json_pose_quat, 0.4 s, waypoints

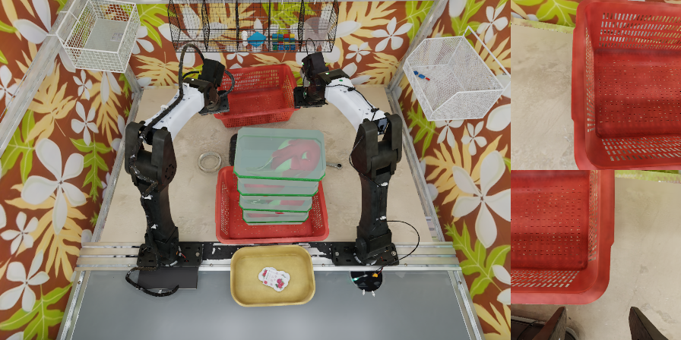R 518 -138 146, 51 14 -85, 14 -99 -8, 51. L 489 174 158, 55 0 -83, 11 -99 8, 50. Camera -185 27 887, 49 1 -87, 0 -100 -1
{"right": {"position": [0.518, -0.138, 0.146], "rotation": [0.056, -0.960, -0.056, -0.268], "gripper": 0.051}, "left": {"position": [0.489, 0.174, 0.158], "rotation": [0.021, 0.955, 0.065, 0.287], "gripper": 0.050}}

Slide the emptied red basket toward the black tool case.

{"right": {"position": [0.541, -0.151, 0.142], "rotation": [0.013, -0.954, -0.047, -0.296]}, "left": {"position": [0.503, 0.193, 0.148], "rotation": [-0.018, 0.950, 0.075, 0.301], "gripper": 0.049}}
